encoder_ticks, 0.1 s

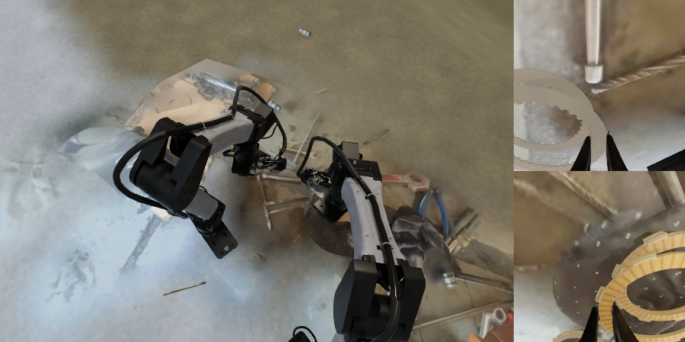R joints 45 121 96 -69 2 -49, 279 42 61, -2 -5 -100, 100 7 -2, 12. L joints 19 81 42 -55 0 64, 178 294 37, -7 -1 -100, -71 -71 6, 13. Camera 0 0 812, 24 32 -92, 79 -61 0
2558,3423,3143,1268,2066,1491,12,2260,2974,2522,1423,2043,2775,13

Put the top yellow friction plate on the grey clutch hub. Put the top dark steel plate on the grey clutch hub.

2576,3302,3064,1256,2058,1577,0,2237,2926,2580,1362,2042,2762,0
